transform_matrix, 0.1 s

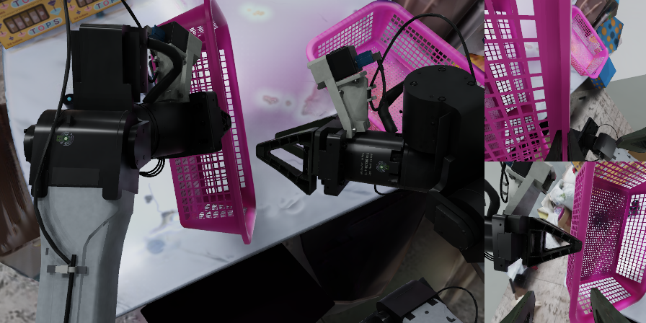R 258 -138 361, 74 59 -33, 28 -71 -64, 56. L 333 -108 336, 12 -73 -67, -60 -59 54, 7. Camera 67 31 818, 38 -24 -89, -54 -84 0
right matrix: 0.608 0.282 0.742 0.258 -0.384 -0.714 0.586 -0.138 0.696 -0.641 -0.326 0.361; gripper: 0.056
left matrix: 0.790 -0.601 0.121 0.333 -0.337 -0.591 -0.733 -0.108 0.513 0.538 -0.669 0.336; gripper: 0.007

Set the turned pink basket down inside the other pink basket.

right matrix: 0.612 0.260 0.747 0.265 -0.416 -0.698 0.583 -0.132 0.673 -0.668 -0.319 0.349; gripper: 0.055
left matrix: 0.776 -0.611 0.158 0.335 -0.278 -0.555 -0.784 -0.110 0.567 0.564 -0.600 0.372; gripper: 0.000
